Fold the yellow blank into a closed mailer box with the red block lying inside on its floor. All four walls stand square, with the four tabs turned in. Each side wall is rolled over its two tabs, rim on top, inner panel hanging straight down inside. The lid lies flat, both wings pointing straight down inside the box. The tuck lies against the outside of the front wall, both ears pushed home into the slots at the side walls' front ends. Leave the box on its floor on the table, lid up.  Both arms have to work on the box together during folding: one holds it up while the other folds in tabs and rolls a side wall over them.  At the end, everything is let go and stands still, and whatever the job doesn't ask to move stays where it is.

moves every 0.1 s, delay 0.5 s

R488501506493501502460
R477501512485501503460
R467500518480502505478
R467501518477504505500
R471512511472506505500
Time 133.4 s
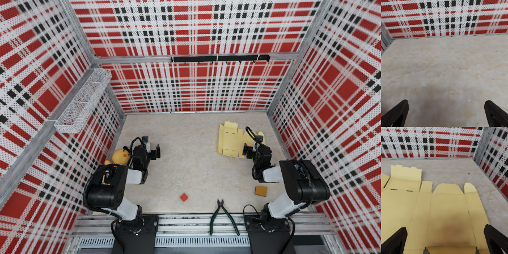C551 R591701379515534593599493487095 L437699379502535594600504496095

R473520506468506504500
R473526503466506504500
R473526501466506504500
R472524501466506504500
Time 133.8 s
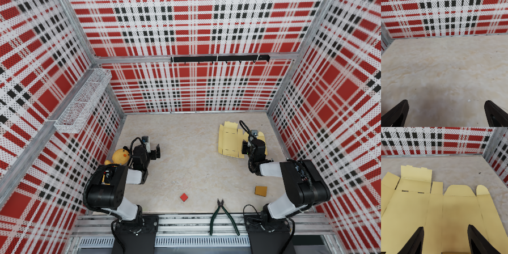C551 R579696388511547588599496490054 L437699379502535594600504496095

R472521501467505503500
R470519499467505504500
R469519497467504504500
R480517490474503502500
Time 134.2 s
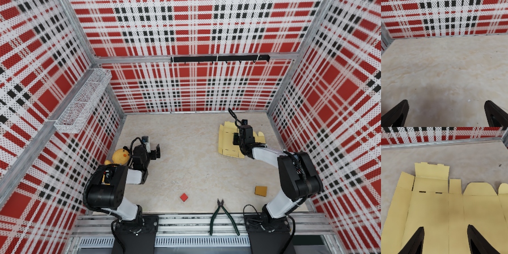C551 R570698394509566575599499488054 L437699379502535594600504496095

R482517487475503502500
R484516486476503502500
R481511495478502502500
R486511490482501501500
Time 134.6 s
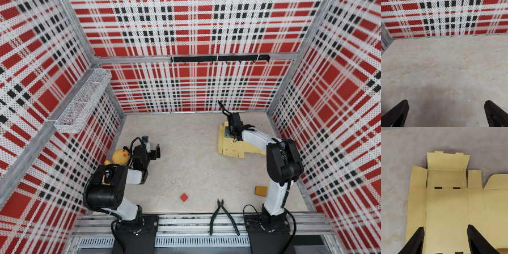C551 R559699402508583556599501485054 L437699379502535594600504496095

R490511486483501500500
R491510485484501500500
R490508491486501501500
R491509491487501500500
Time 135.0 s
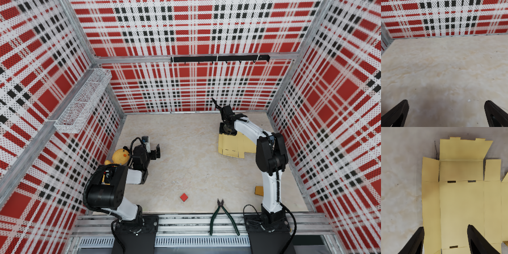C551 R552701405506591541599502483054 L437699379502535594600504496095

R492510489487501500500
R492509489487501500500
R492509490487501500500
R493509489488500500500
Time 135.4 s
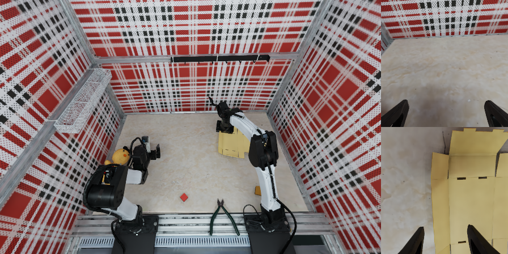C551 R549702406504595532598502482054 L437699379502535594600504496095

R497509486489500499500
R499509483490500498500
R500508485492500498500
R499507488494500498500
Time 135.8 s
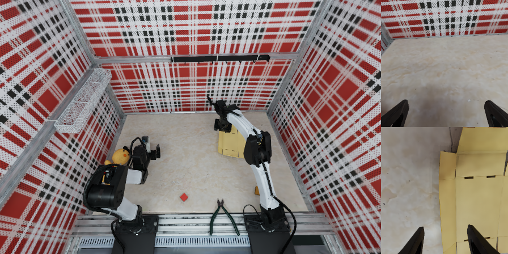C551 R546702407502597526598503481054 L437699379502535594600504496095

R499507491495500499500
R499507491495500499500
R499506493496500499500
R500505495
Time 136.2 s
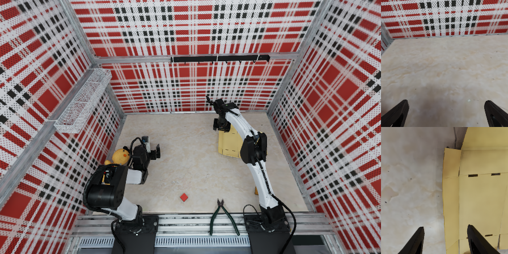C551 R545703406502598521598502481054 L437699379502535594600504496095

R500502498
hold
hold
hold
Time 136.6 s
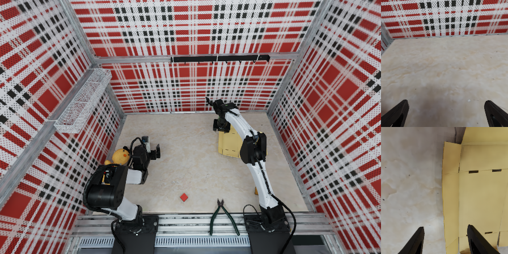C551 R545704405503598518598501481054 L437699379502535594600504496095

hold
R507504497500498500500
R513508492500497500500
R513506492501497500500
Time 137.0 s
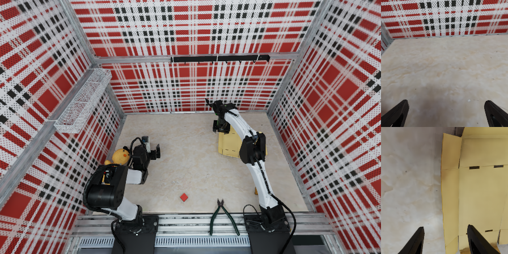C551 R545704404503599517598500481054 L437699379502535594600504496095

R507488501505497502500
R503485512510498503500
R502491512509498503500
R503499507506499502500
R503502507505499501500
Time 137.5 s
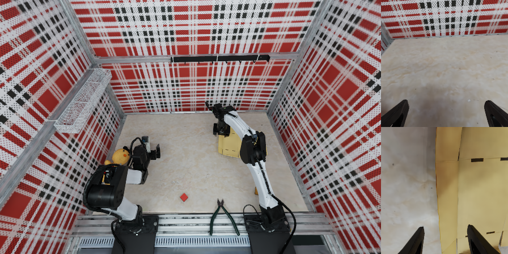C551 R547713398506599508598496483054 L437699379502535594600504496095

R503500507505499501500
R504500506505499501500
R504497505504499501500
R504496504504499501500
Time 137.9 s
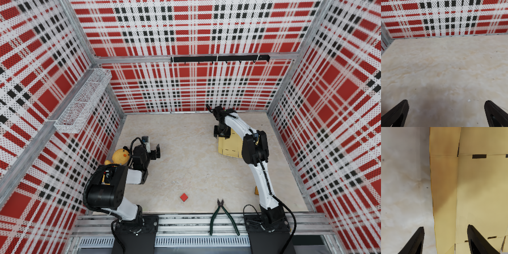C551 R547714400504599512599498484054 L437699379502535594600504496095

R504495505504499501500
R505498504504499501500
R505498504503499501500
R504496504503499501500
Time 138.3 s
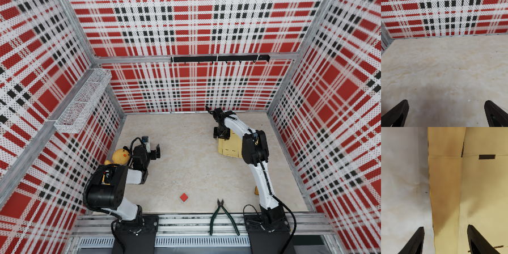C551 R547718400504599513599498484054 L437699379502535594600504496095

R504492504504499501500
R504492503503499501500
R505492502
R505489503503499500500
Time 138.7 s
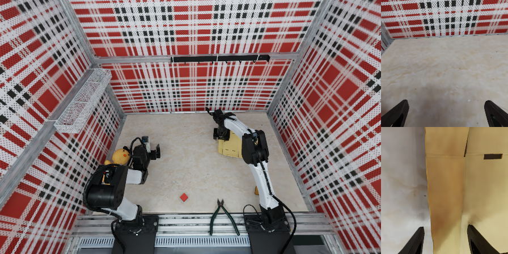C551 R546720400504599514599499484054 L437699379502535594600504496095

R505489503503499500500
R504489503
R503489503
R501491503
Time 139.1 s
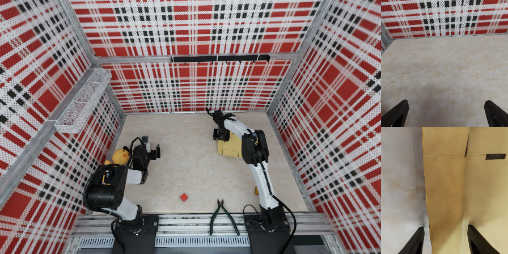C551 R546721400503599514599499484054 L437699379502535594600504496095

R501496501
hold
R501502499
hold
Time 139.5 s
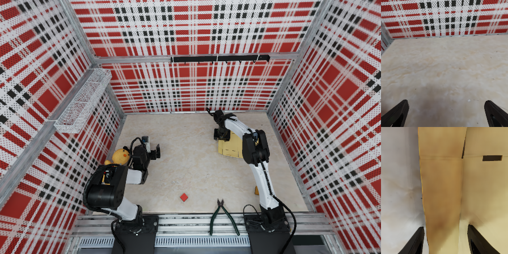C551 R547720401503599516599500484054 L437699379502535594600504496095

hold
hold
R501501500500500500460 L512499491495498499461
R503501500500500501460 L524499481491497498461
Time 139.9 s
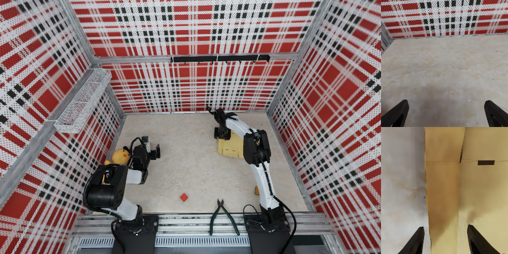C551 R547718401502599517599500485054 L437699379502535594600504496095

R504501500500500502465 L533496474488495498480
R503501500500500502485 L520497480490494498500
R501501501500500504493 L514504479487491499500
R498507499499499504500 L515506478485490499500
R499506499499499504500 L525500473485490499500
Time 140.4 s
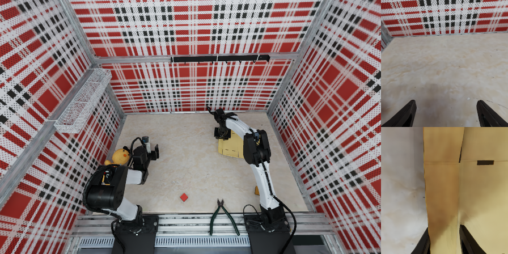C551 R548718401504598517599499485011 L443698375504539592600503494057

R499504499499499504500 L516496481490491499500
R500503499499499504499 L512498480488489499500
R501503499499500504499 L514502476486489500500
R502503499499500504499 L524498471485490499500
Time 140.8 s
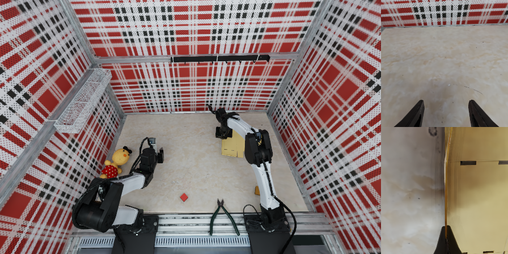C551 R550718402502598518599500485001 L450699369502549587600502496057

R502503499499500503499 L515497478490491499500
R498502497499502502499 L510499477489489500500
R495500495499504502499 L512502474487488501500
R492498493499506502499 L523499471485489501500
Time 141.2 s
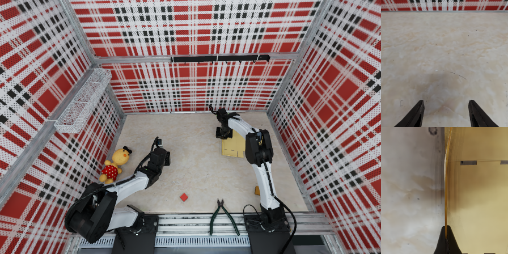C551 R550718402500598518599503485001 L459698363500559581600500500057

R487498491499510502499 L526498469484490500500
R483499489499513501499 L521501467484488501500
R478499487499515501499 L519502466483488502500
R477499486499516501499 L520502465483488502500
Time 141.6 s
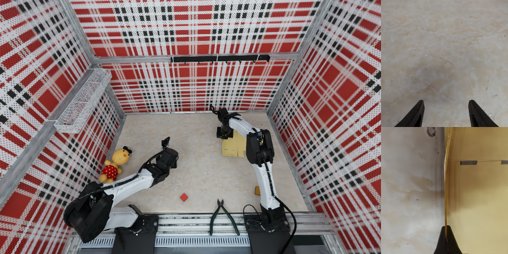C551 R550718402499598519599504485001 L469697356498568573600497505057

R478498487499517501499 L521501465483489502500
R481499487499518501499 L521501464483490501500
R482498487499518500499 L522501463482490502500
R482499487499518500499 L522501464482490502500
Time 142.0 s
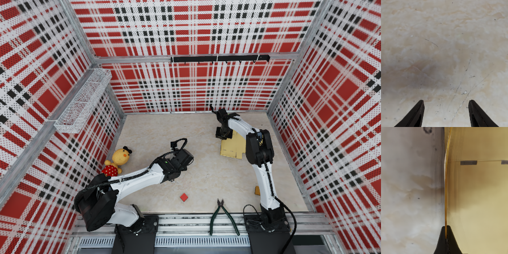C551 R547718400500598519597505475001 L482696348498578562599495510057

R482498487499518500499 L523500464482491502500
R478498486500521500499 L510501472487493503500
R475498485500523500499 L498501480491494504500
R473499485500525500499 L489501488495496505500
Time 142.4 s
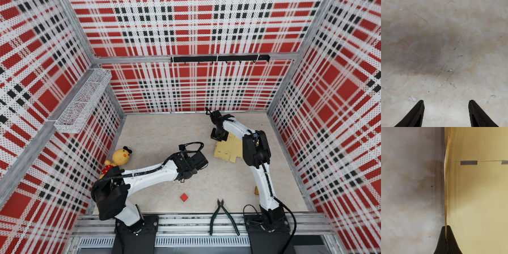C551 R541718397502598519592505462001 L493695339496587549598495518057

R473501485499525500499 L490500493497497505500
R475506484498526499499 L493499495498498504500
R477512482497527498499 L494499496498499504500
R479517480496527497499 L496499497499500503500
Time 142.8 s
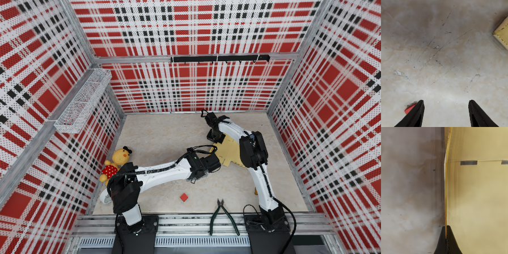C551 R535717393505598518585505447001 L502695332495593538597495524057

R479517479495527497499 L497500498
R479515479496527497499 L498500499
R480514480496526497499
R489514482495520496499
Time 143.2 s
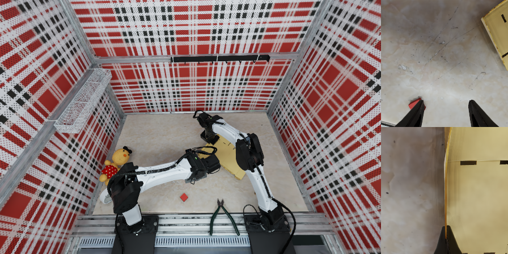C551 R525713390506598520571510430001 L500695331493593535596498526057

R491515483495519496499
R494515483495517495499
R493515484495516496499
R493515484495513495499
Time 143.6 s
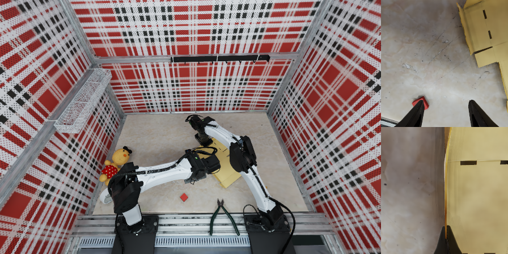C551 R516713386509598518553511416001 L499695330491593535597500526057

R495517484495511495499
R497518485495510495499
R499520485495509495499
R498519487496508495499
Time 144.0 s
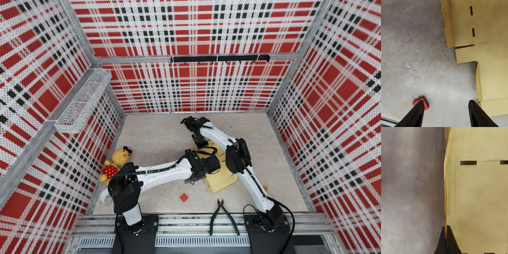C551 R511713384510598516540511409001 L499695330491593535597500526057

R499520489496506496499
R500520491496504496499
R502519492496503496499
R502519492496502496499
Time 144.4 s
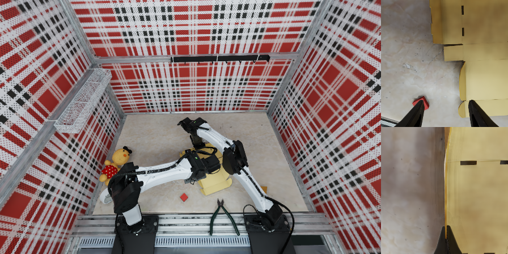C551 R509714382512598514532510406001 L499695330491593535597500526057

R502519492496501496499
R503519492496501496499
R503519492496501496499
R502517492496501496499
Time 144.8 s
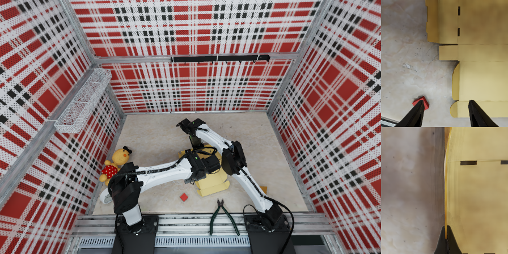C551 R508715381512598514528510405001 L499695330491593535597500526057

R501515494497501496499
R501512495497501497499
R501506496498501498499
R502507496
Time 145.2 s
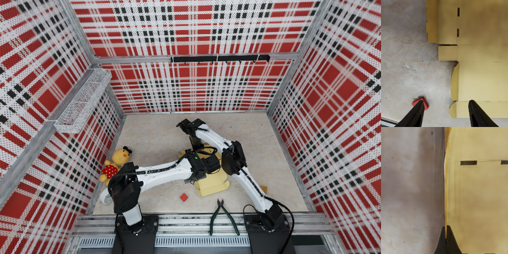C551 R508716381513598513528509404001 L499695330491593535597499526057

R502506496
R501506496
R502506497
R501506497 L505510489499500500506
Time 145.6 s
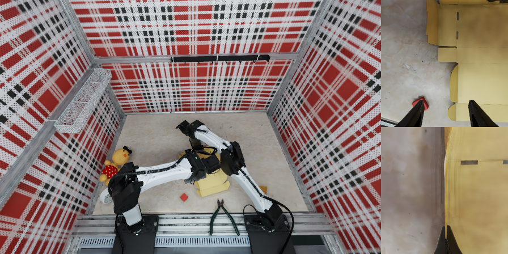C551 R508718380515598512527508404001 L499695330491593535597499526057

R501506497 L511519478498500501506
R501506497 L510520478
R501506497 L509525476497498502500
R501506497 L509526475497497501500
R501506497 L507522478498497500500
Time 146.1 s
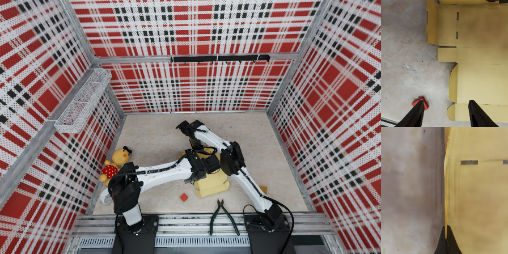C551 R508718380515598512526508404001 L500695330491593535597499526059

R501506497 L508524475497497500500
R501506497 L507523477497496500500
R501506497 L508523477497496500500
R501506497 L504525483497497501500
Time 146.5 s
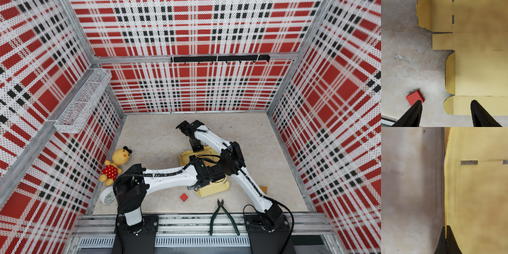C551 R508718380515598512526508404001 L504701322491593534597501523062

R501506497 L499523490497496500500
R501506497 L497522495497496500500
R501506497 L497519496497497500500
R501506497 L498517497497498500500
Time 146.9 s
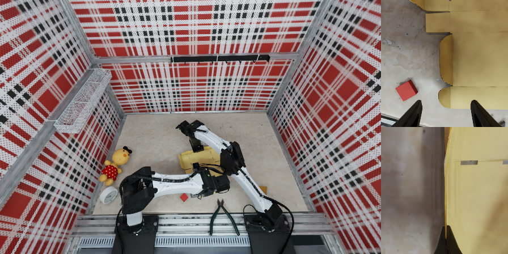C551 R508718380515598512526508404001 L508707315490594534597502522062

R501506497 L497513496497498500500
R501506497 L496512496497498500500
R501506497 L496513496497498500500
R501506497 L495515496497498501500
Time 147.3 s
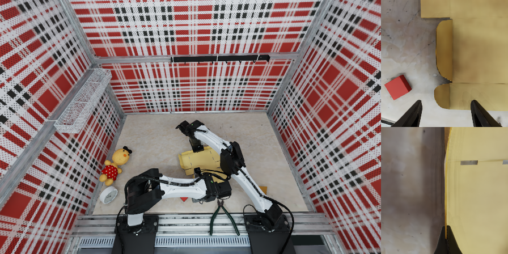C551 R508718380515598512526508404001 L509713314489594534597503523062

R501506497 L495514496497498501500
R501506497 L495511496497498501500
R501506497 L496508496497498501500
R501506497 L496506496497498501500
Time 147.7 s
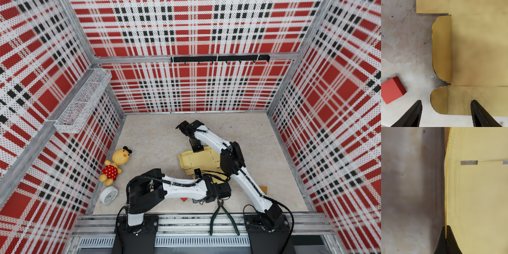C551 R508718380515598512526508404001 L509715314490594534597502523062

R501506497 L495506496497498501500
R501506497 L495506496497498501500
R501506497 L495506496497498501500
R501506497 L495505497497498501500
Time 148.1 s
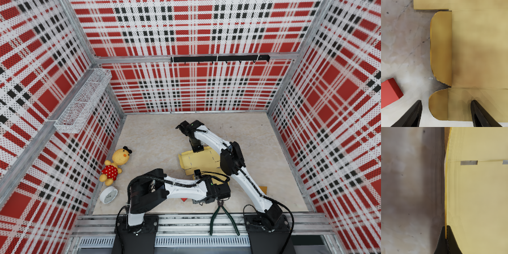C551 R508718380515598512526508404001 L509717314490594534597502523062

R501506497 L496504498
R501506497 L497502499
R501506497 L498501499
R501506497
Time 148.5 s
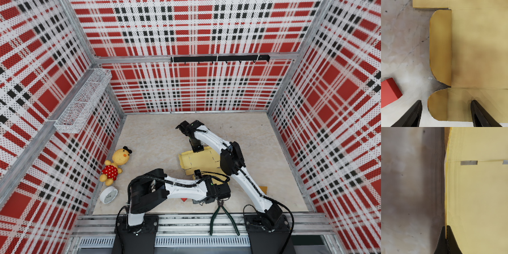C551 R508718380515598512526508404001 L509718313490594533597502524062

R501506497
R501506497
R501506497 L501500501500500502460
R501506497 L502500501499500504460
